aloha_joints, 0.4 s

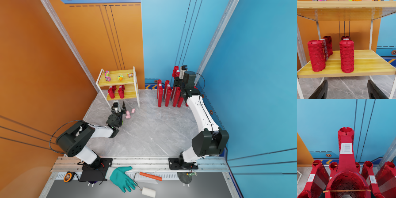R joints 2 93 92 -15 2 1, 511 -293 364, 96 0 -28, 0 -100 0, 36. L joints -31 98 29 78 -36 5, 399 176 202, 99 8 13, 8 -100 -1, 58. Camera -54 -62 794, 64 0 -77, 0 -100 0
[-0.543, 1.707, 0.503, 1.353, -0.622, 0.094, 0.63, 0.032, 1.625, 1.601, -0.265, 0.032, 0.011, 0.39]

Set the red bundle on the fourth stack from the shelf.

[-0.542, 1.705, 0.507, 1.344, -0.613, 0.092, 0.63, -0.122, 1.637, 1.604, -0.248, -0.105, -0.029, 0.00]
